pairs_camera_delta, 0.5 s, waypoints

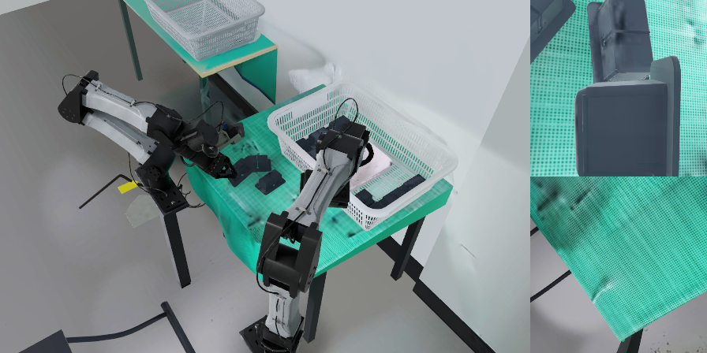R 120 57 1150, -19 42 89, 98 15 14, 63. L -99 -12 1394, 66 41 63, 54 33 -78, 34. Camera 1124, 0 -67 -74

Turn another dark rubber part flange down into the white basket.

R: position x=+0 y=+0 z=+0 rotation rx=+0.0 ry=+0.1 rz=-0.1 grip=+1 | L: position x=+59 y=-3 z=-65 rotation rx=+30.5 ry=+23.8 rz=+4.1 grip=-5
